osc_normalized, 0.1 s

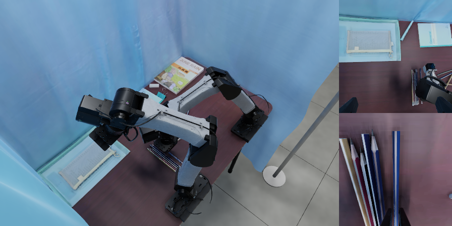R 183 139 30, -2 -2 -100, -1 -100 2, 11. L 250 322 336, 51 -12 -85, 0 -99 14, 94. Camera -185 528 1005, 41 -44 -80, -75 -66 -1

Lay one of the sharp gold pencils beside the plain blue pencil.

[0.001, -0.023, 0.035, 0.001, -0.005, 0.073, 0.75, 0.000, 0.000, 0.000, 0.000, 0.000, 0.000, -1.00]
